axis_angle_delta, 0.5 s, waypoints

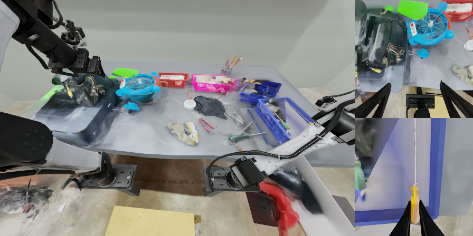R 207 -691 97, 25 -7 -97, 9 -99 9, 13. L 276 307 307, 48 0 -88, 2 -100 1, 92. Camera -113 -16 542, 63 -1 -77, 1 -100 2

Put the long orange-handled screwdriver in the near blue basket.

right position: 0.0 0.0 -2.5; rotation: 0.64 -0.58 0.50 2.4; gripper: 0.0
left position: 0.0 0.0 0.0; rotation: 0.29 -0.66 -0.70 0.1
